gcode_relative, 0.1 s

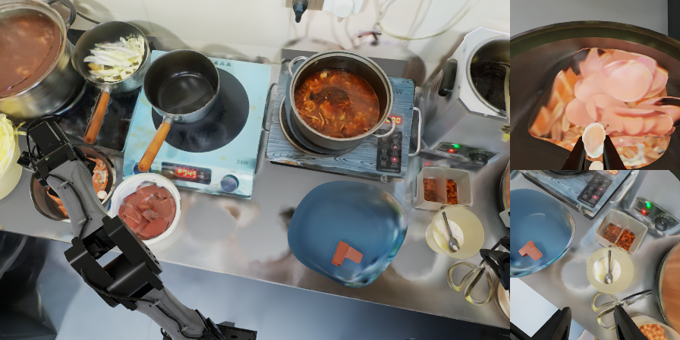R 266 -286 254, 47 31 -83, 55 -83 0, 44. L 294 612 82, 3 37 -93, 99 -14 -3, 17. Camera 89 139 1018, 32 5 -95, 17 -99 0

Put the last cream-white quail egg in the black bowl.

T2 G91 G1 X0.2 Y-0.4 Z-0.2 A0.0 B0.0 C0.0 S14.9
